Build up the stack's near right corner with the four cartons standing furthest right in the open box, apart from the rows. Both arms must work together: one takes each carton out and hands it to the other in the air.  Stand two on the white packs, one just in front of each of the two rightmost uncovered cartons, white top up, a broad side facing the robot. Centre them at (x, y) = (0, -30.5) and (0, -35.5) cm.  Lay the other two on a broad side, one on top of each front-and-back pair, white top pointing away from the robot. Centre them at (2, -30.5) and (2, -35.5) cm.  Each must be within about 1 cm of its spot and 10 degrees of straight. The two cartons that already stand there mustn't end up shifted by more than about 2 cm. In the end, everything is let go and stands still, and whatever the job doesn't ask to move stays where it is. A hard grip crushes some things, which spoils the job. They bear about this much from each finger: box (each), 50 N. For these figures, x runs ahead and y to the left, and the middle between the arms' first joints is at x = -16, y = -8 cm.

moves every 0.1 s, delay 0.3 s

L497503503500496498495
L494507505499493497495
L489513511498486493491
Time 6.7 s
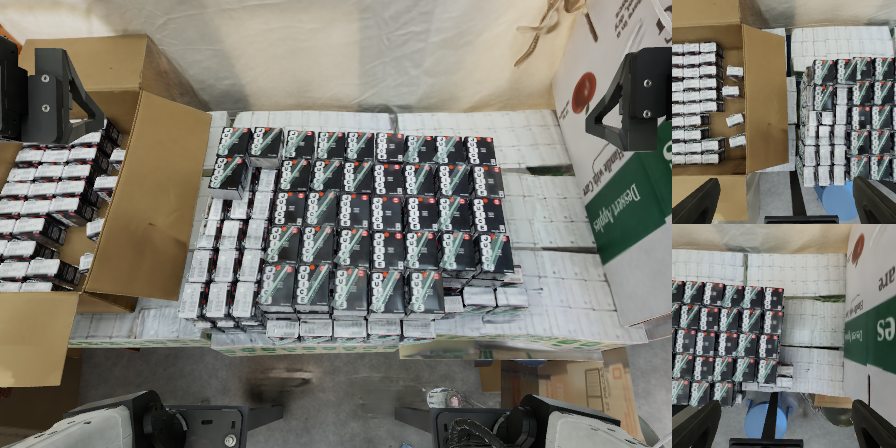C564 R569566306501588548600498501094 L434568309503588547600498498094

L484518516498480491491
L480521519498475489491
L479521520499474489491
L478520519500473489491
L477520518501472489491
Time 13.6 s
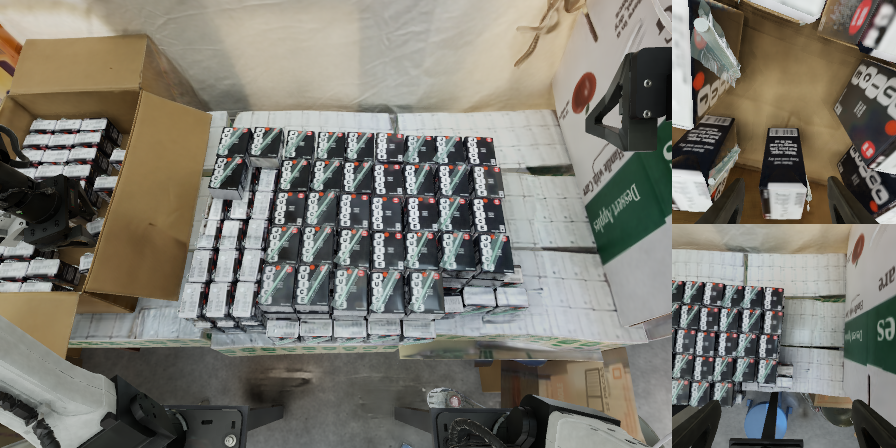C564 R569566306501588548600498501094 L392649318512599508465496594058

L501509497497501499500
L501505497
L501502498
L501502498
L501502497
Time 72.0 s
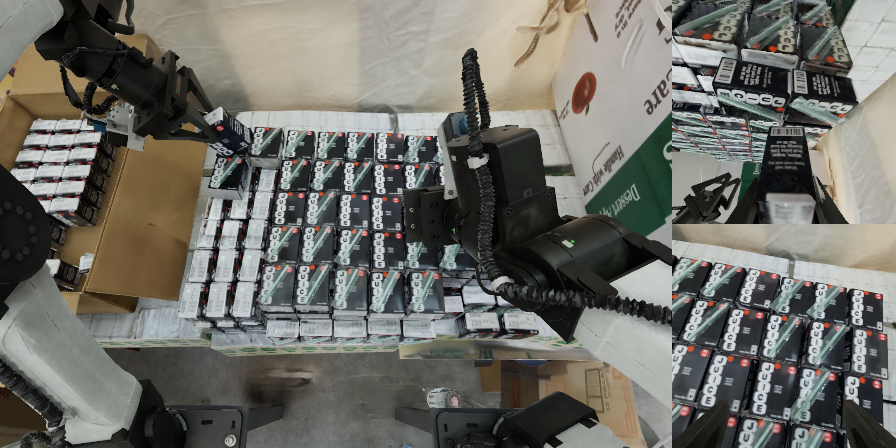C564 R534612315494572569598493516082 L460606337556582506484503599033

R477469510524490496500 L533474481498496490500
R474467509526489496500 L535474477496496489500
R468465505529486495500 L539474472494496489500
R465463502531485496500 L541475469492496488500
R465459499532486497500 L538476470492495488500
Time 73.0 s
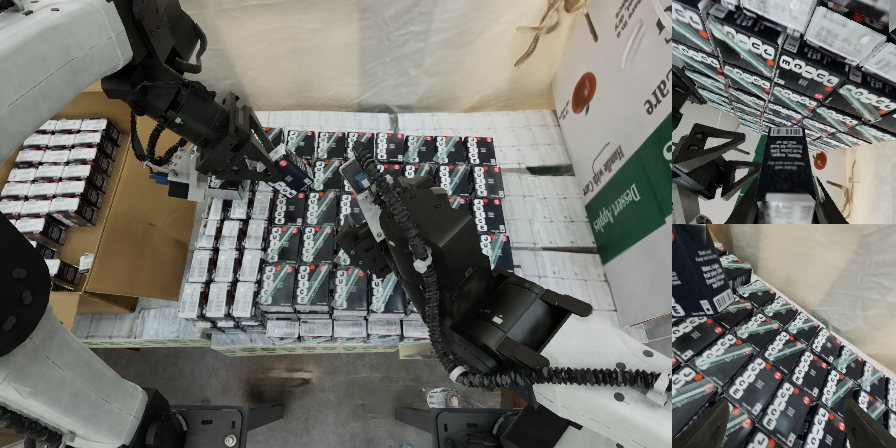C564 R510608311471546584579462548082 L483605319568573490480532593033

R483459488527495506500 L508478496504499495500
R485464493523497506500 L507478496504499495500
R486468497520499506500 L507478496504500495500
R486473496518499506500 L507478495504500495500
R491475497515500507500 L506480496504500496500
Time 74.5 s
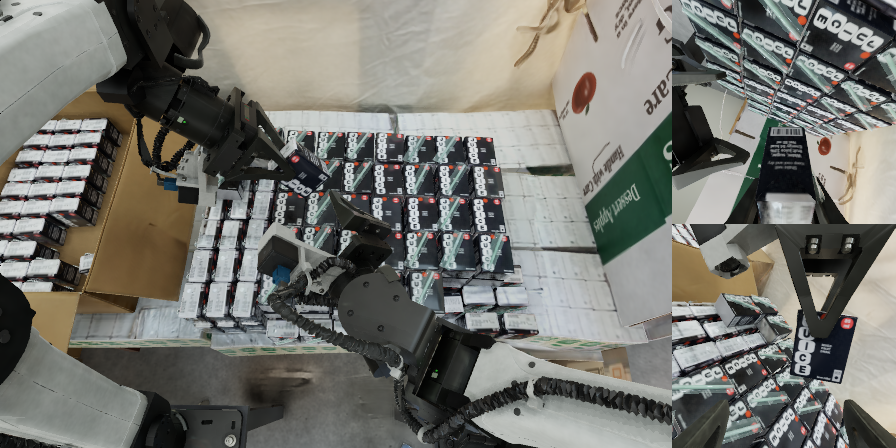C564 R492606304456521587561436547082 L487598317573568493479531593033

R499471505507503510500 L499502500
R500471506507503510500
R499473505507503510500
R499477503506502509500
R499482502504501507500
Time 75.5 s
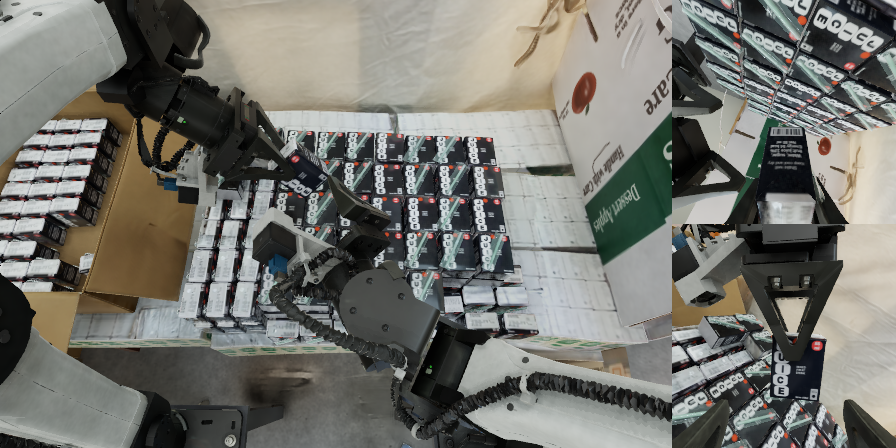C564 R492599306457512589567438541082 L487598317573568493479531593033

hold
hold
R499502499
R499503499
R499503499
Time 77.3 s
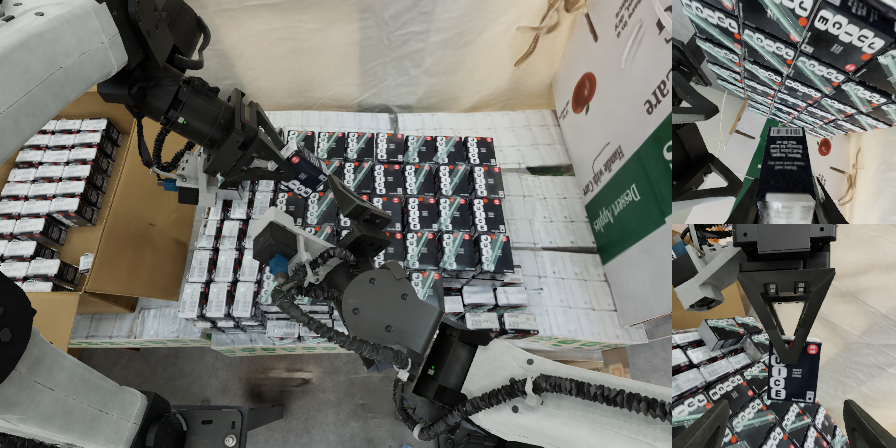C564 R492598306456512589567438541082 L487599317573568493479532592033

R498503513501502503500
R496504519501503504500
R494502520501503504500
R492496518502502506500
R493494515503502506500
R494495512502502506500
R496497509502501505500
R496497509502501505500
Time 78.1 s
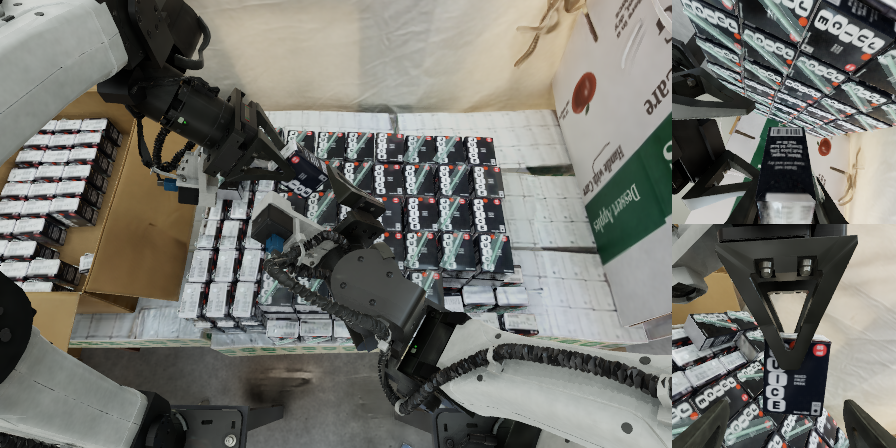C564 R491601312460512591569439538082 L487599317573568493479532592033

R496498510501502504500
R494498510501502504500
R495498509501502504500
R497499507501501503500
R500500505500501503500
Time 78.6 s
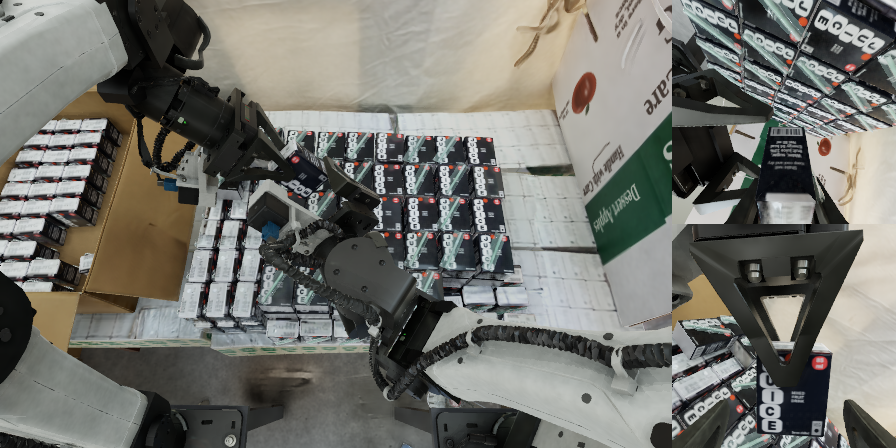C564 R489601315461510592570439537082 L487599317573568493479532592033

R500499504500501503500
R499499503500501503500
R498499502500501503500
R498500502
R499500502
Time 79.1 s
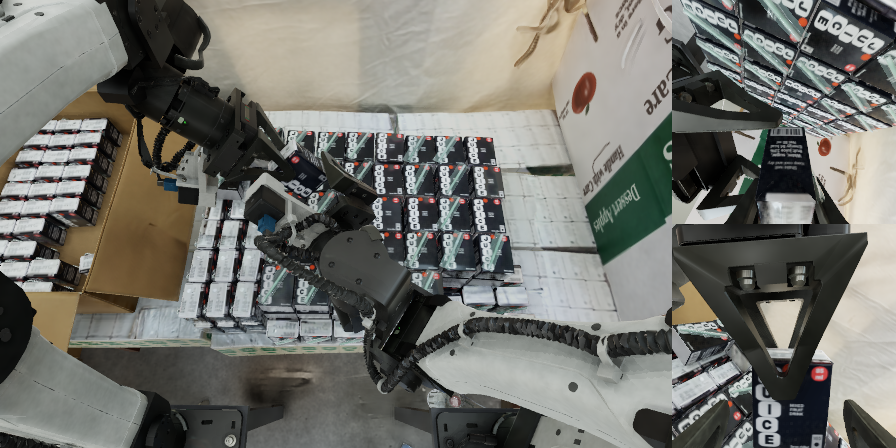C564 R489601316462510592571439536082 L486599317573568493479532592033

hold
hold
hold
hold
hold
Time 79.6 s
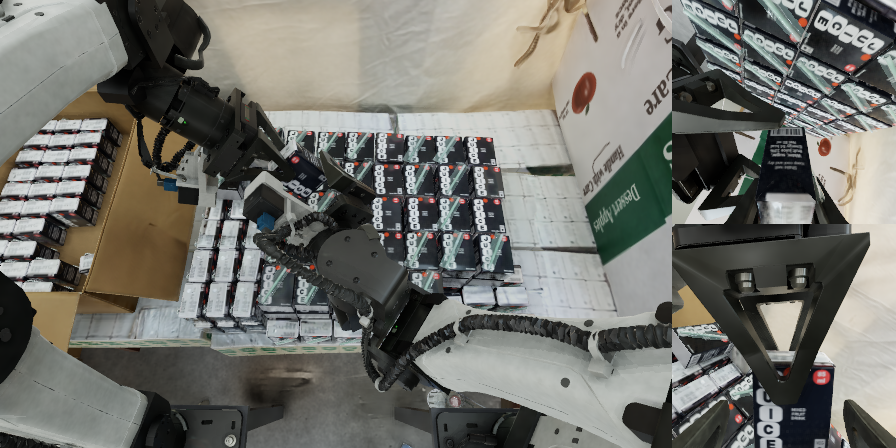C564 R489601317462510592572441536082 L486599317573568493479532592033

hold
hold
R500501500500500499495
R500501500500500499495
R500501500500500500491
R500501500500500500491
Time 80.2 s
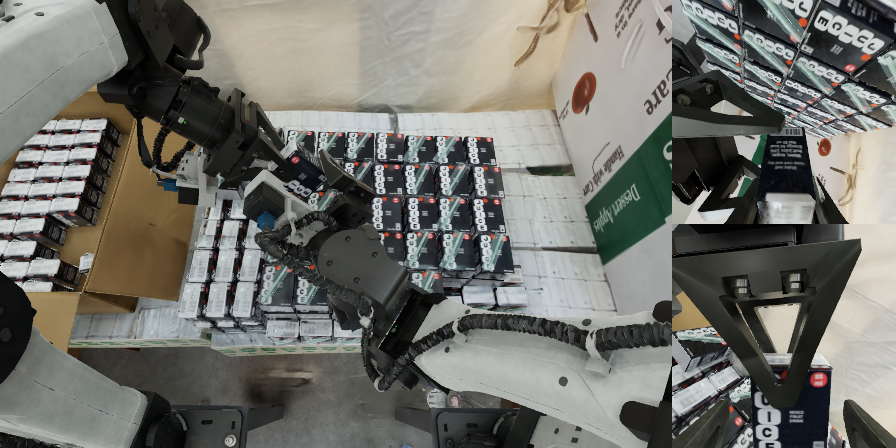C564 R488600317462509592573442536081 L486599317573568493479532592033

R500501500500500500491
R501500500501500500491
R501500500501500500491
R500500500500500500491
R501501500500500499491
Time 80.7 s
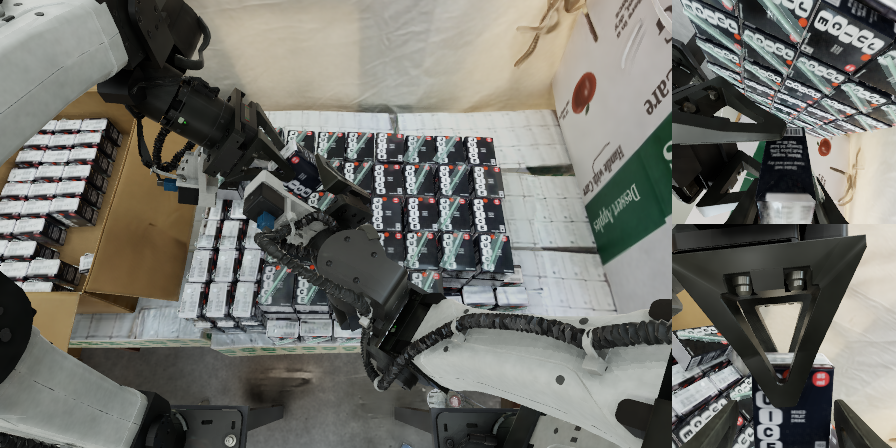C564 R488601317462509592573442536065 L486599317573568493479532592033

R501501500500500499491
R501501500500500499491
R501501499500500499491
R500502499500500499491
R500502499500500499491
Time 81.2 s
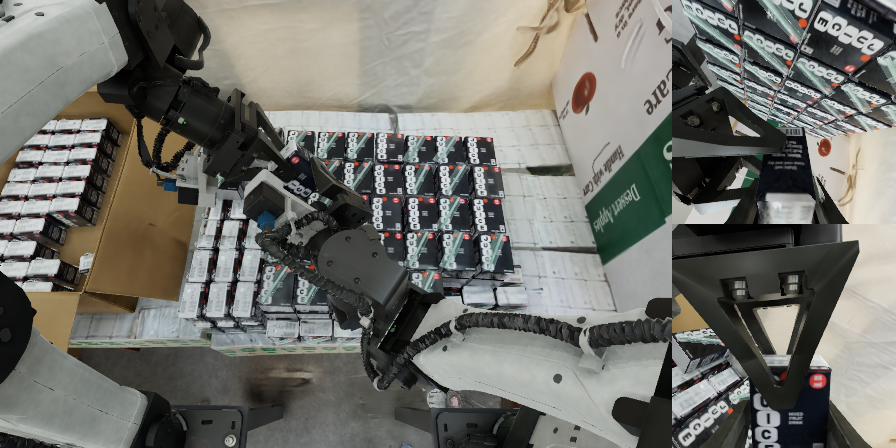C564 R488600317462508592573442536048 L486599317572569493479532592033

R500502499500500499495
R500502499500500499495
R500501499500500499495 L501499500500500499525
R500502499500500499505 L501499500500500499525
L501499500500500499516
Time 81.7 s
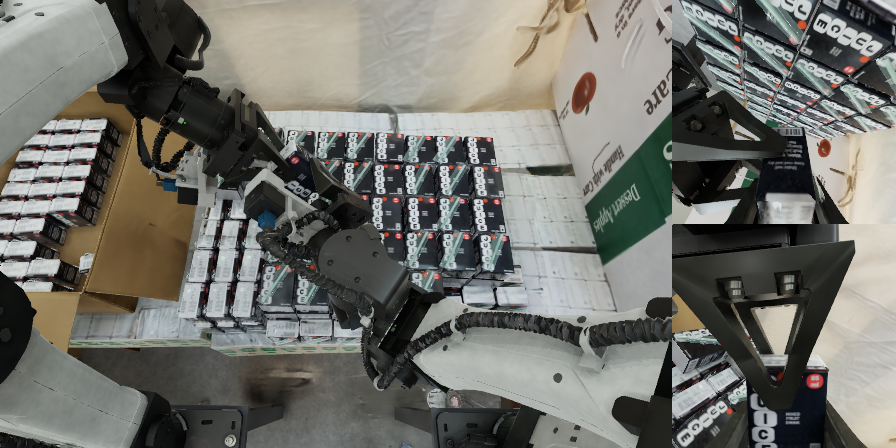C564 R488600317462508592573442536047 L486599317572569493479532592033

hold
hold
hold
R506498502 L495500499
R511495503 L489500498
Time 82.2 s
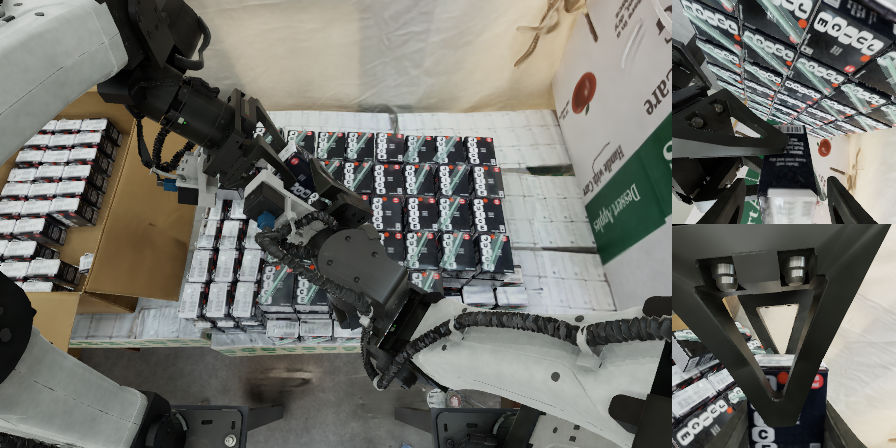C564 R488601317462509592573441536047 L486599317573568493479532592057

R521495507496501500500 L478501497501500501500
R530493511493501500500 L467503497502499502500
R535494512487503500500 L458508500506499506500
R536501510481504501500 L455511501510500509500
R534510505476504500500 L453514502513500513500
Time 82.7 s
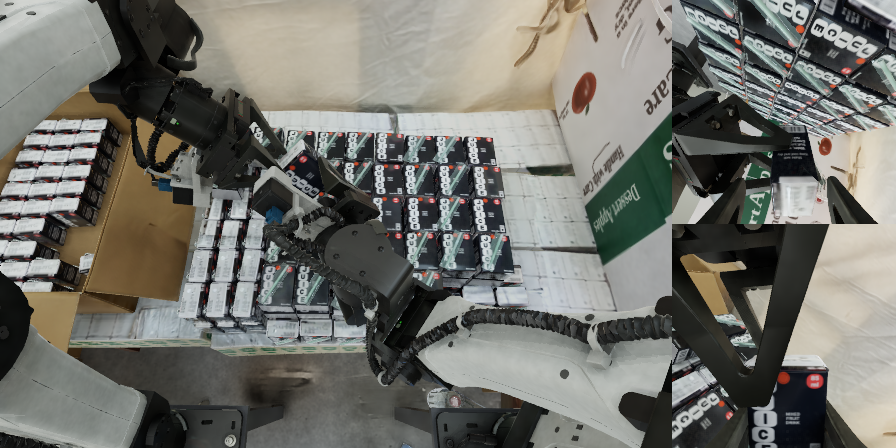C564 R494601320466512593573440534047 L482599317573568494479531593057

R533512502475505501500 L451514504516501515500
R521507499481503503500 L462507505515501514500
R522507494481504504500 L461505507518501515500
R526506492480506505500 L458506508519501517500
R523499493484506505500 L462505507516501516500
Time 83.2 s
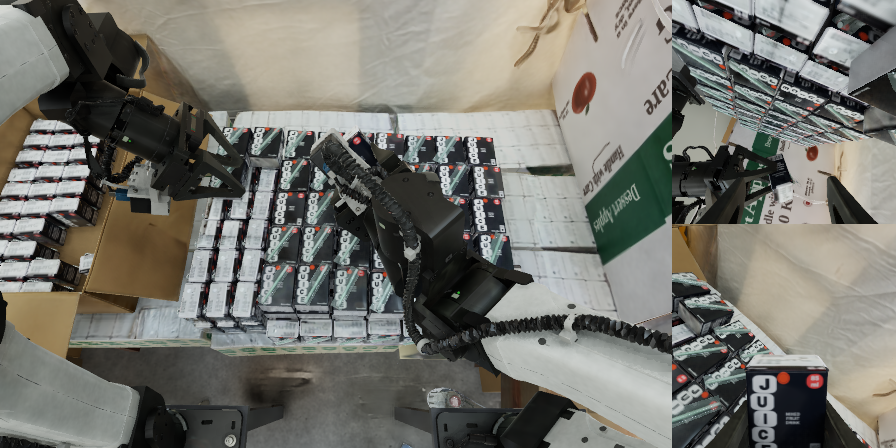C564 R510603324476533591576447539047 L466605317568573501475523594057

R526495491485507507500 L457506508517500518500
R527498486483508507500 L454507508517501519500
R523498487486507506500 L459505506515500517500
R525497483485508507500 L454504506515500519500
R526498480484509507500 L452505505516501521500
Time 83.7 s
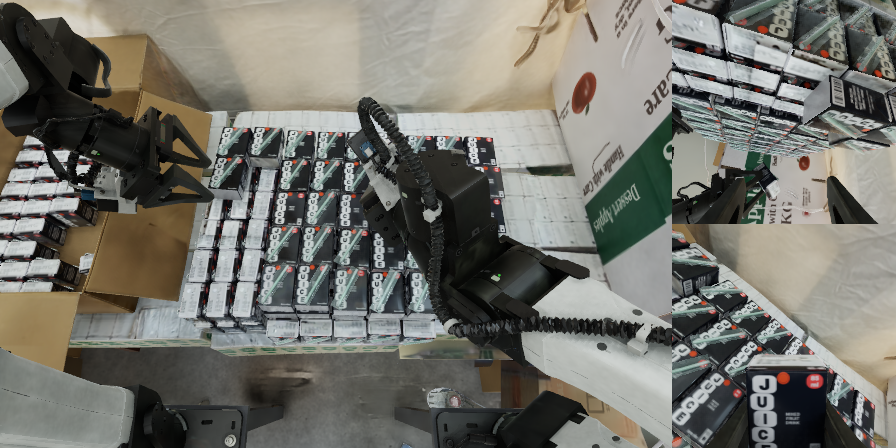C564 R521607321483551584580457542047 L455609318559580510473507596057

R523496482486509507500 L457503505514500519500
R524496478486510507500 L453503504514500521500
R525498473485510508500 L450502503514500522500
R522497475487509507500 L454501502512500521500
R522496472487511508500 L450500501512500522500
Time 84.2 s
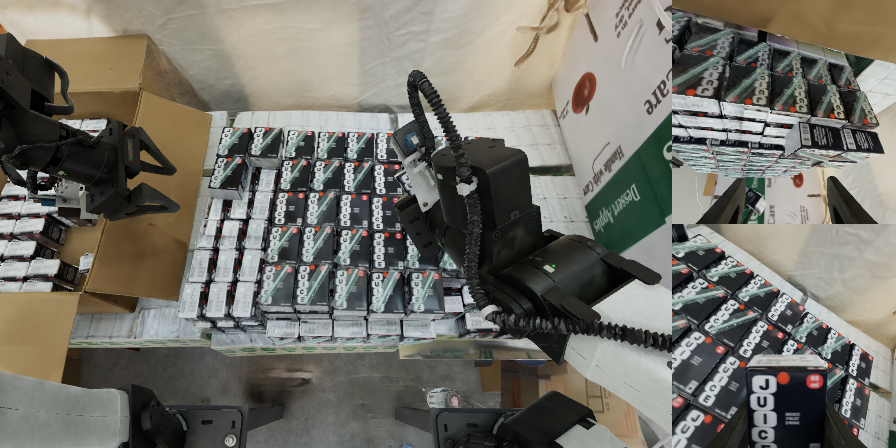C564 R531610315491565575586467539047 L442613317547586520472493596057

R521497468485511508500 L448501500511500524500
R519497471487511508500 L452500499510500522500
R520497467486512508500 L449499497509499524500
R520498462485512508500 L447498495509499526500
R517497466487511507500 L451497495508499524500
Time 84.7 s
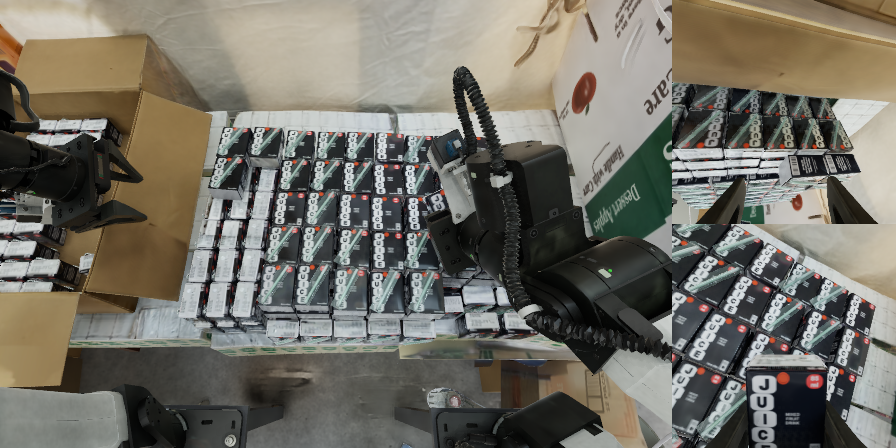C564 R541612306497577564592478531047 L428616314533591526473482595057

R517497462487512507500 L448496493507499525500
R516499458486513508500 L445495492507499526500
R514498461487512507500 L450495492506499524500
R514498457486513507500 L449496490504499525500
R513499453485514508500 L449496489503499525500
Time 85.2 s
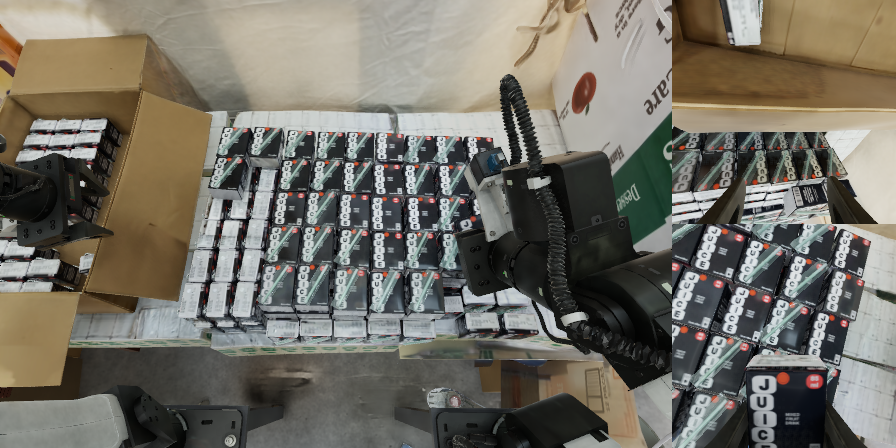C564 R549613295501586552597487520047 L415619310518594530476475594057

R511498457487513507500 L454496491503498523500
R510506460488512507500 L458505493500498518500
R508514464488510506500 L462513496497499514500
R506513471490508505500 L468511499497499511500
R503522477491504504500 L473517500495499508500
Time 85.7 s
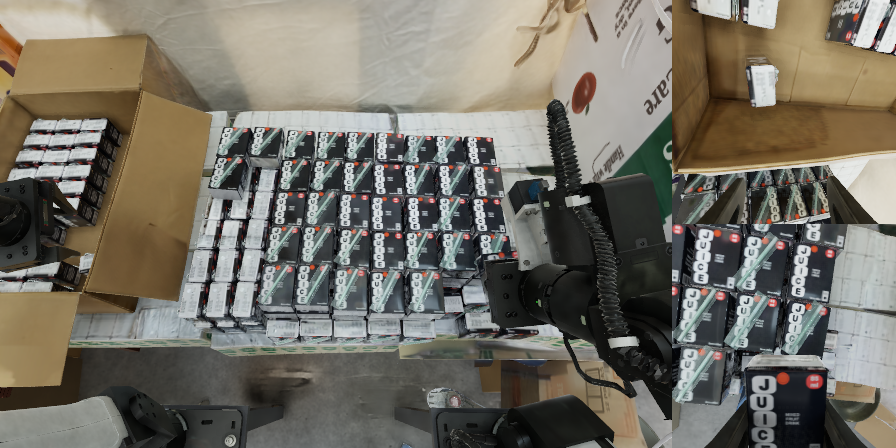C564 R554614283503592540600494506047 L404623304504595529479472594057

R501525483493502504500 L477517501495499506500
R501526487495502503500 L478516502495499505500
R500520493498500503500 L478514503496499505500
R499514498 L477508504498499507500
R499511499 L476504506499499508500
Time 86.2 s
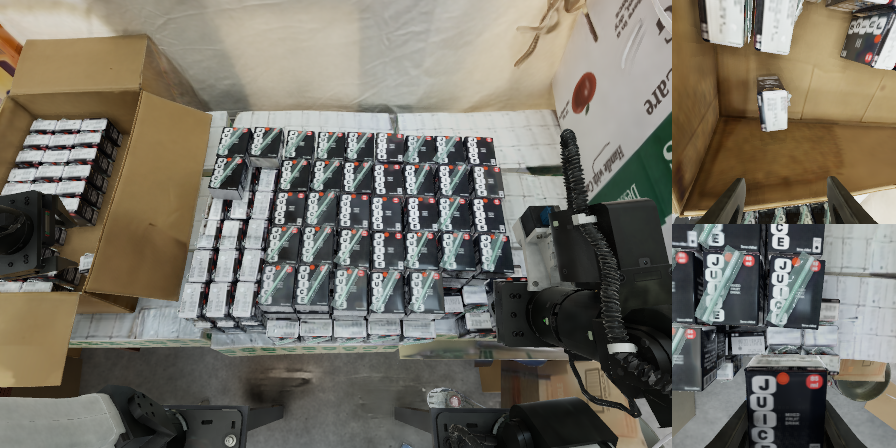C564 R557622277504595531600496499047 L401631302507597522480480596057

R498510498 L475501507500499509500
R497509497 L475501507500498509500
R498509497 L474500507500498509500
R498509497 L474499508500498509500
R498508496 L474498508500498509500
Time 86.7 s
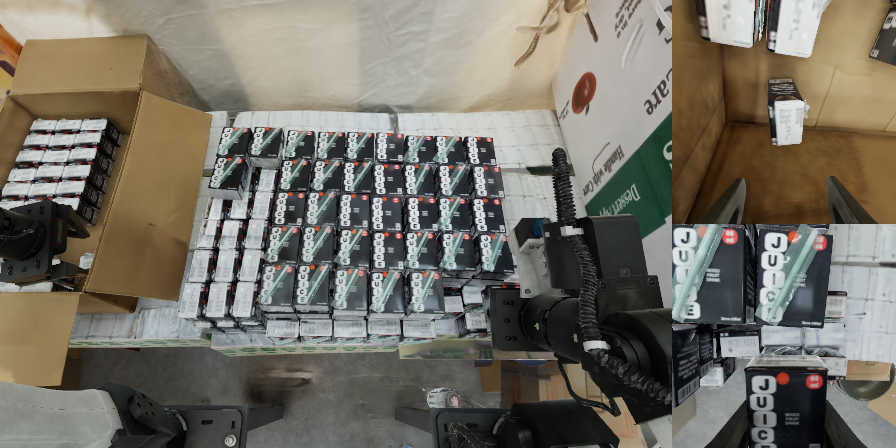C564 R558627278503595532600497499047 L402636301511598517480486597057

R498505496 L475496507501499509500
R498503495 L476494506501499510500
R498502495 L476494506502499510500
R497502494 L477494506502498510500
R497502494 L477494506501498510500
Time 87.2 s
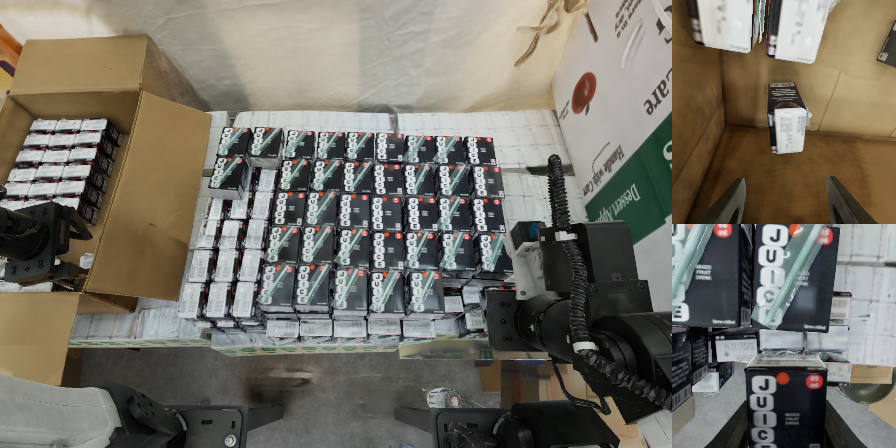C564 R558629278503594533600497499047 L401638302513598515480487597057

R498502494 L479494506501499509500
R499502495 L485495505501499507500
R499502495 L492499502500499504500
R499502495 L498500499
R500501496 L500500499
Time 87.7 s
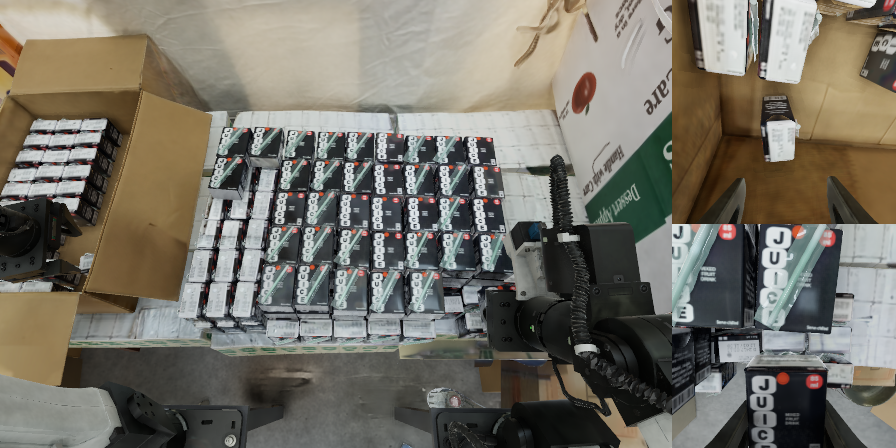C564 R557629278501594533600499499047 L396636303505598517480484597057

R500501497
R500501498 L502500499
L502500499
hold
hold
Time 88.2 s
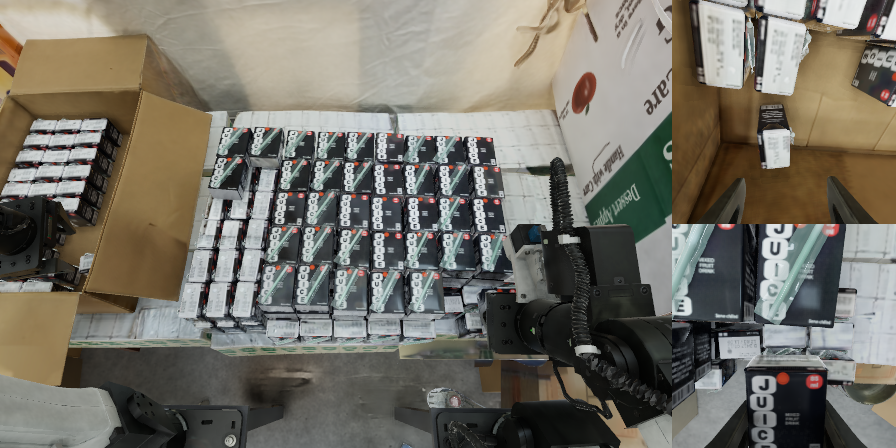C564 R557630277501595532600499500047 L395636303503599516480485597057

hold
R500504503 L501504500500500498500
R500509506 L500508500499500497500
R500515511 L499517499497499496500
R500518518 L499523500495499494500
R500513518504500500500 L499518502497499496500
R500508518505500500500 L498515503497499496500
R500504517506500500500 L498512503498499497500
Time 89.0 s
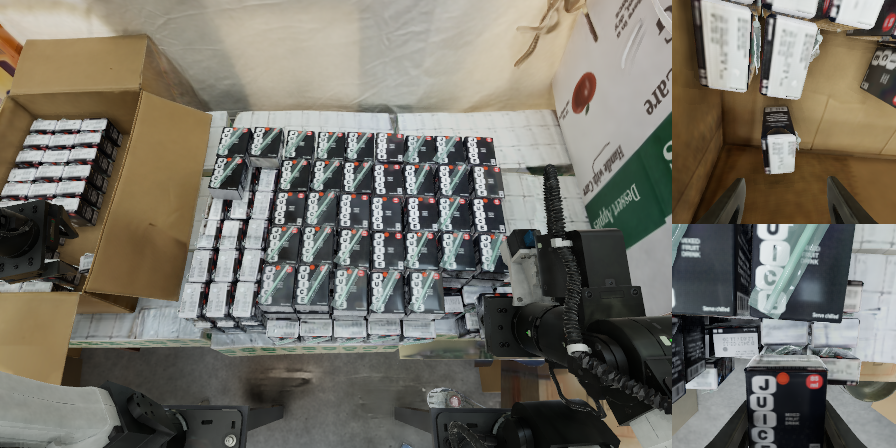C564 R557634277501596529600499500047 L395641302507599512479490597057

R500504515505500500500 L498514502497499496500
R501503512505501500500 L500512501498499497500
R501503510504501500500 L500510500498499497500
R501502509503500500500 L501508501499499497500
R501502509503500500500 L501510501498499497500
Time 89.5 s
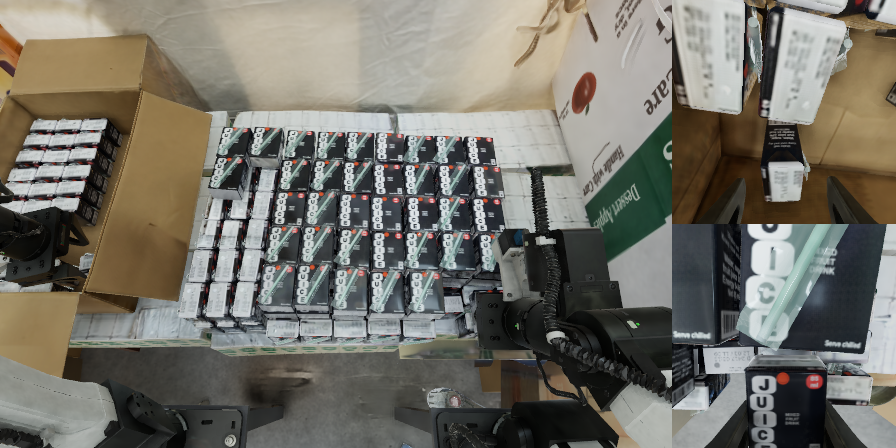C564 R557638279501595530600499500047 L395647302511599508478495597057

R501502508503500500500 L501510500498499497500
R501503508 L501509501498499497500
R500502508 L501509501498499497500
R500501508 L501506501
R500500508 L501504500
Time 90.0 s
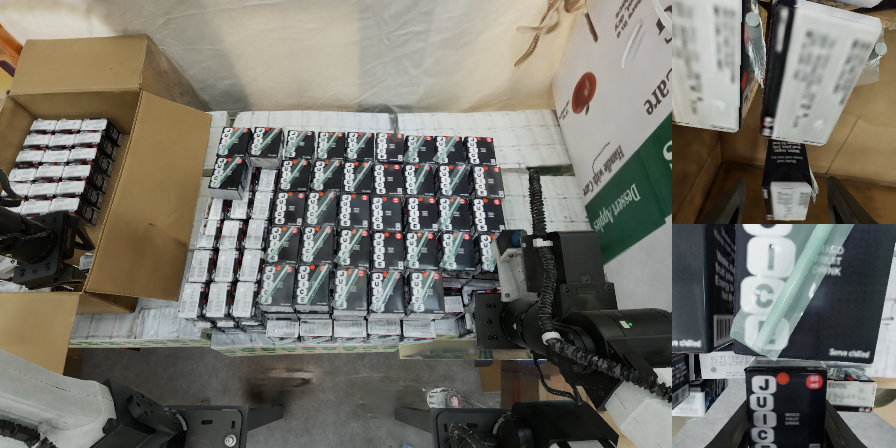C564 R557639279501595531600499500047 L395650302513599505478498597057

R500500507 L501502500
R500499507 L501502500
R500499507 L501502500
R500499506 L501502500
R501499505 L502502500
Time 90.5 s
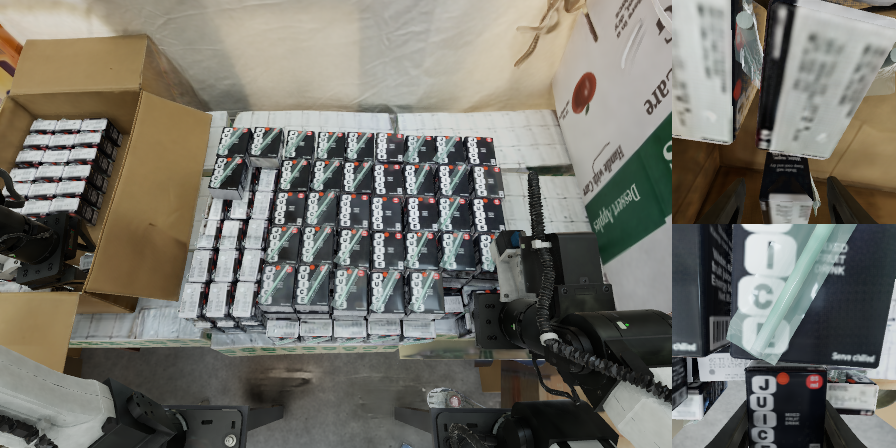C564 R557639280501595531600499500047 L395651302514599504478499598057

R501499503 L502501500
L502500500
hold
hold
L502500499
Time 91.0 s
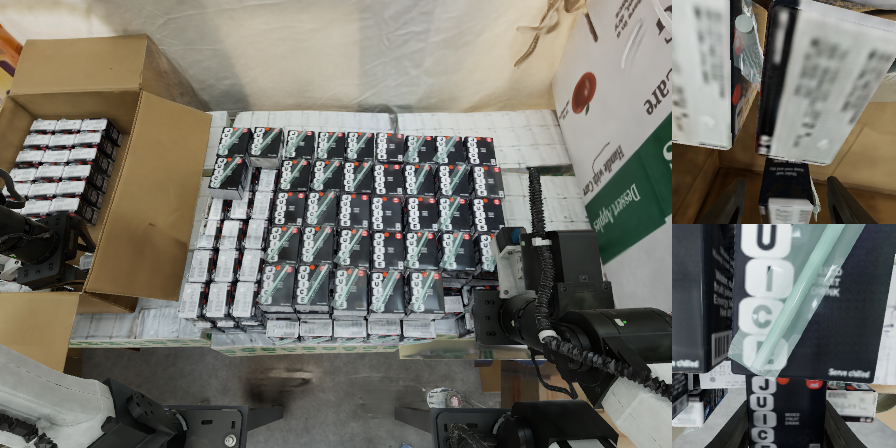C564 R557639281501594533600499500047 L394651302514599504477499597057

L502500499
L502500499
hold
L502500499
hold
L502500499
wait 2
R500503500
R500507500
R500507500 L500500500500500500495
R500505500 L500500500500500500495
R500502501 L500500500500501500491
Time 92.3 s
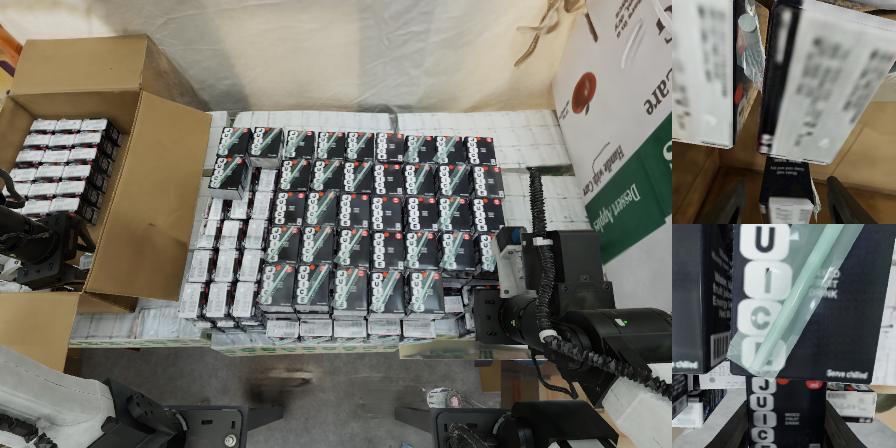C564 R557640281501594533600499500047 L395651302514599504477500597057

L500500500500501500491
L500500500500500500491
L500500500500500500491
L500500500500501500491
L500500500500501500491
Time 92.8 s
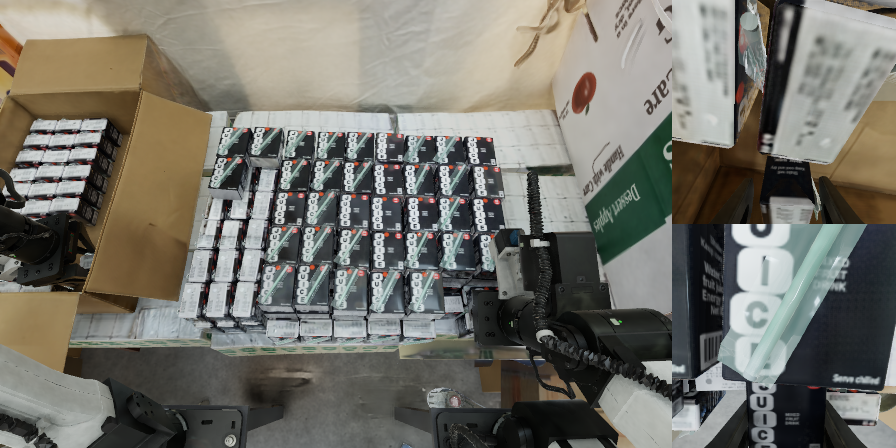C564 R557641281501595533600499500047 L395651302514599504477500597044

L500500500501500500491
L500500500500500500491
L500500500500500500495
L500500500500500500495
R500501500500500500514 L500500500500500500495
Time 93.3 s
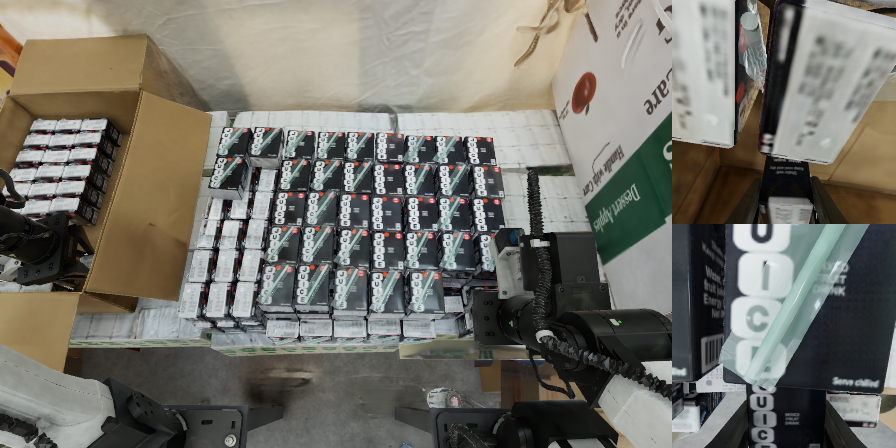C564 R557641281501594533600499500047 L395651302514599504477500597033

R500501499500500500506 L500500500500500500505
hold
hold
hold
hold
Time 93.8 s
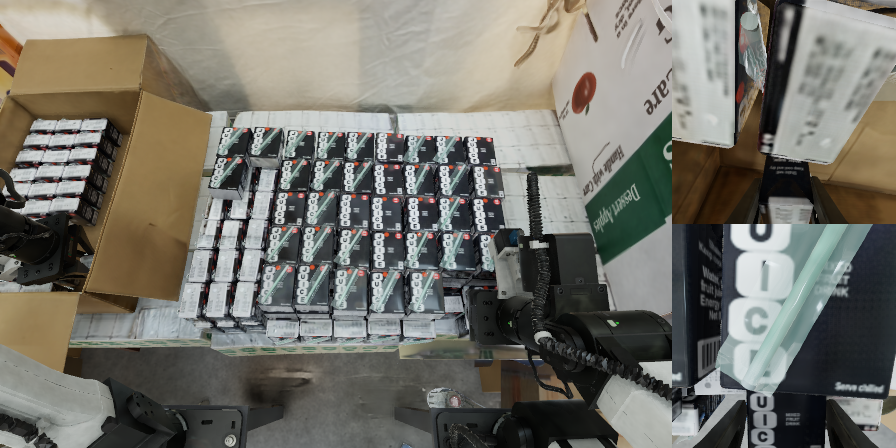C564 R557641282501594534600499500054 L395651302514599504477500597033

hold
R500493498 L499493500
R500486498 L498485500
R499471494 L496465501
R498455493 L493448501
R495441491 L493432499503500502500
R493438485 L494422495504500504500
R491454488499498498529 L498425491504501504500
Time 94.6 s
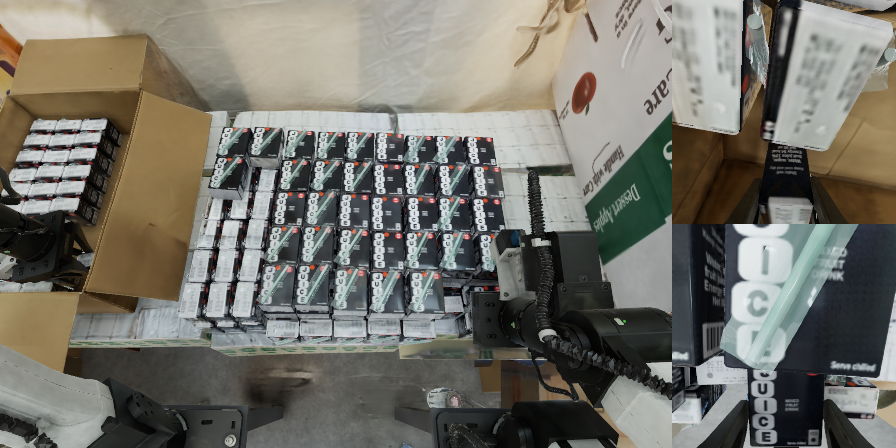C564 R557636281501594533600499500054 L394647302516599502477502597033

R492469495500496497529 L501433490504501503500
R495481501502496495515 L503443489503502502500
R493483514507493494500 L509447490503501501500
R489480527513490493500 L514446492505501500500
R492483527512492494500 L514455494505501500500
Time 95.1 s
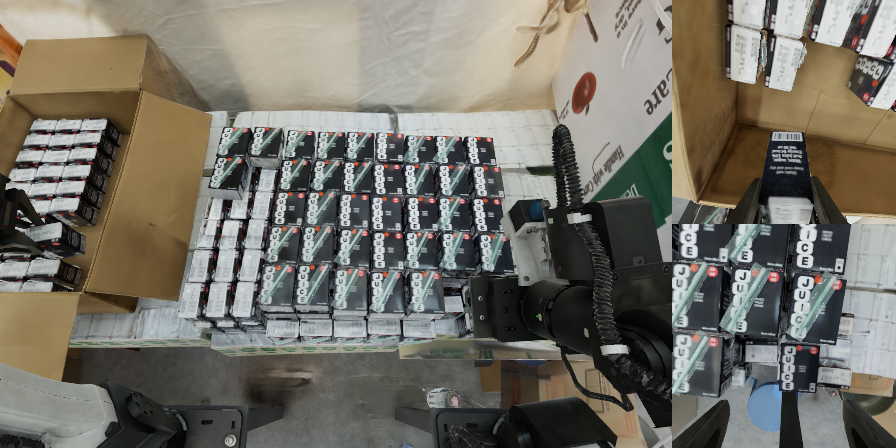C564 R553619281498593537600499507082 L391623303511599507476496597033

R490481532515491495500 L526467497506500496500
R488479535517490495500 L538479500506500493500
R486478535518489495500 L544485502507499491500
R484478535519489495500 L551488504506499489500
R483478534519490495500 L554490504505498487500
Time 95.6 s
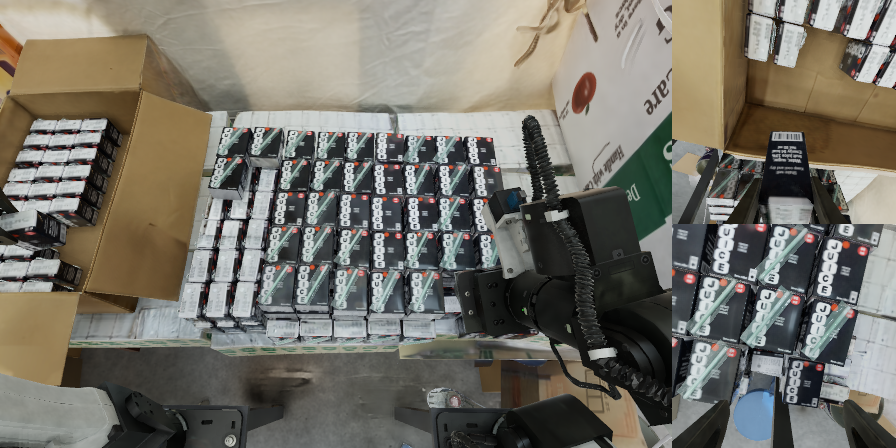C564 R549617286497590544598494519082 L395611301514598510475493597033

R481478534519489495500 L554491505505497486500
R480480532519490495500 L555492505504497486500
R479481531519490496500 L555490505503496486500
R479481529519490496500 L555489505503496486500
R478483526519490496500 L555489504502496485500
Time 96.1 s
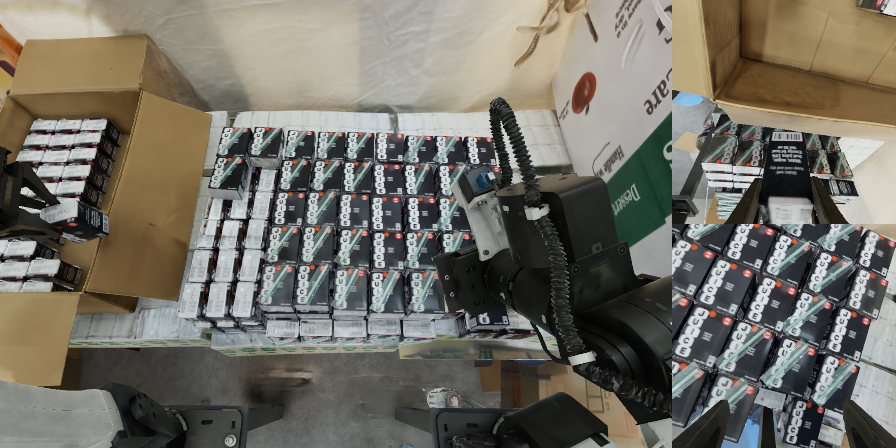C564 R542613296493582557593485533082 L413610304528595513474494596033

R477483524519490496500 L555489504501496485500
R476483523519491497500 L555489504500496484500
R475481522520491498500 L555488504499496484500
R474479521521492498500 L555487504498496484500
R473479519521492499500 L554486505498496485500
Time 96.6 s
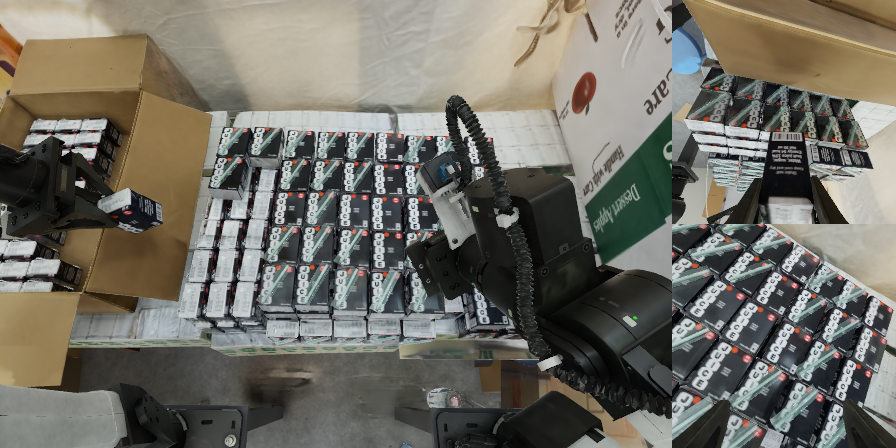C564 R533610302486572568586476544082 L431609307543590513473499596033

R473478517521492499500 L554486505496496484500
R473477515521493500500 L554487505495496484500
R473476514521493501500 L552487506495496484500
R472476511521493502500 L552488508494497484500
R472476509522493502500 L551488511493497484500
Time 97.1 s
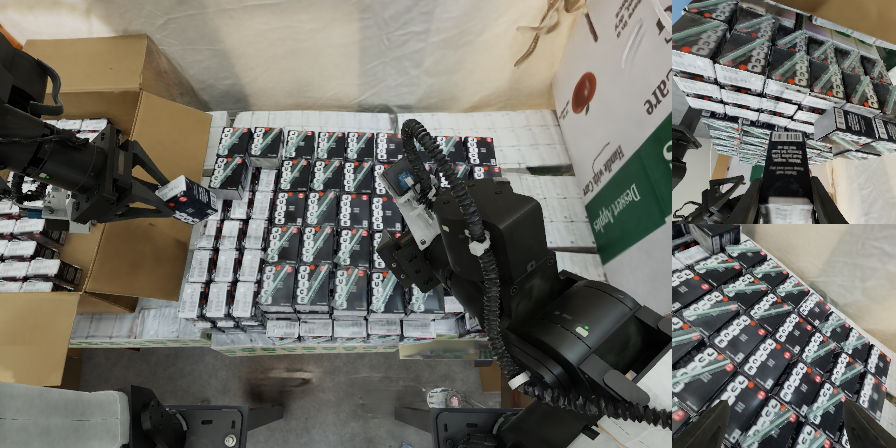C564 R523608306477560577579465551082 L450606309556583508473510596033

R472475506522493503500 L550488514492497484500
R472474504522494504500 L550485517493497484500
R472472501523494505500 L550482518493497484500
R473472500522495506500 L548482517492498484500
R472471494524494508500 L541483514493498486500
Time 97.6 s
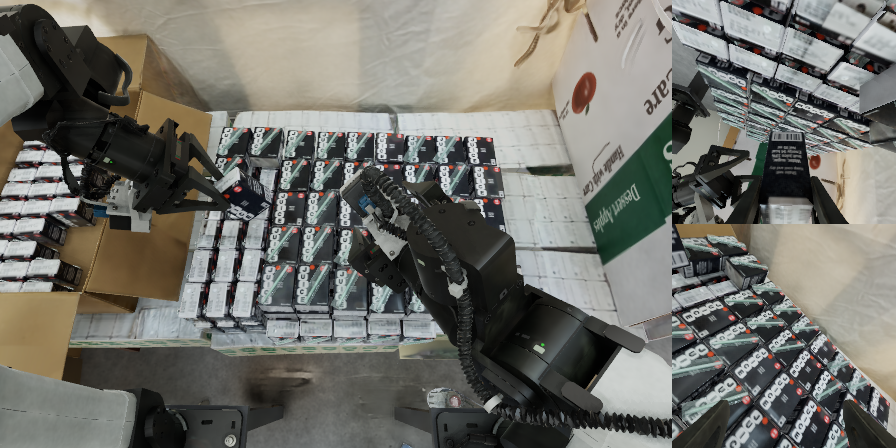C564 R513605307467545583571454554082 L469604311567574498475525593033

R472470491525494509500 L533484511494498488500
R479471492522496509500 L523486507497498490500
R481471497519499509500 L516487506499498492500
R482471501517500510500 L511489504500498493500
R481476500515500509500 L510490504501499494500
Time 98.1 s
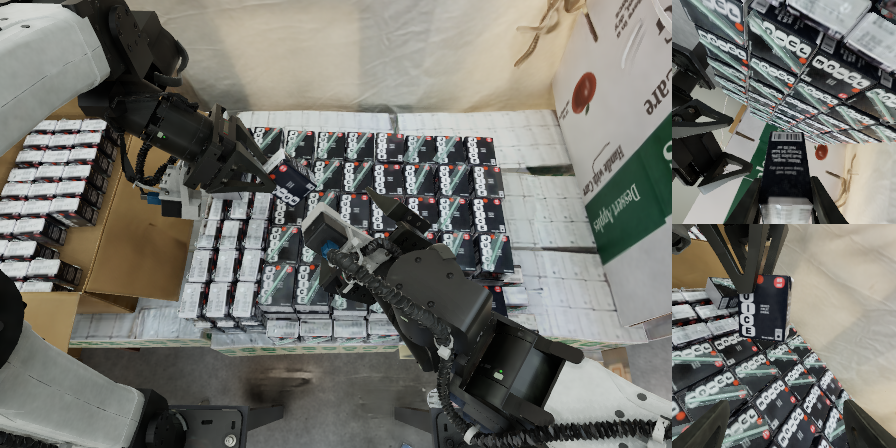C564 R501604302454528584563444553082 L481602315574566491478537590033

R487479500512501508500 L510490503501499495500
R491479503510502507500 L509491503502500495500
R494481505507503507500 L508492503502500496500
R494485506505503505500 L505494502502500497500
R493485507504503505500 L503496502
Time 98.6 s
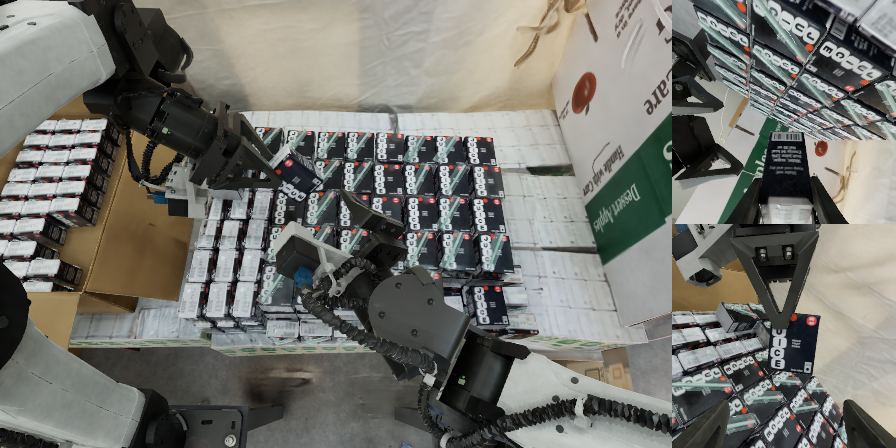C564 R495601302451516586563439548082 L483601315576564491478539589033

R491483508504503505500 L501498501
R490481509504503506500
R491478508505503507500
R493477506505502507500
R495477505505502507500
